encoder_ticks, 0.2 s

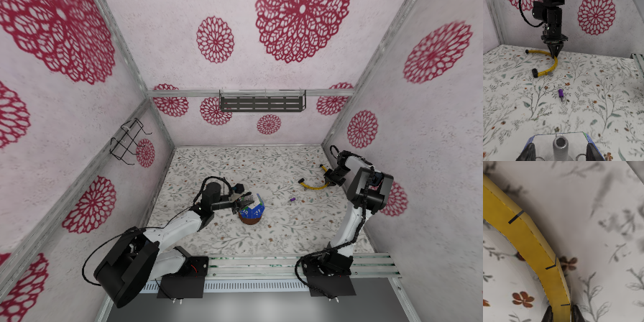R joints -24 131 101 -60 -3 24, 408 -471 14, 4 3 -100, -74 -67 -5, 14. L joints -33 75 28 31 42 10, 238 18 187, 25 -95 -21, -97 -25 0, 39. Camera -56 59 799, 64 0 -77, 0 -100 0
1777,3535,3201,1371,2016,2327,14,1675,2905,2372,2398,2521,2164,39

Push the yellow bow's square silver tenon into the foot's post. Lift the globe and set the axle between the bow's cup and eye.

1781,3537,3203,1376,2016,2330,0,1675,2905,2372,2398,2521,2164,40
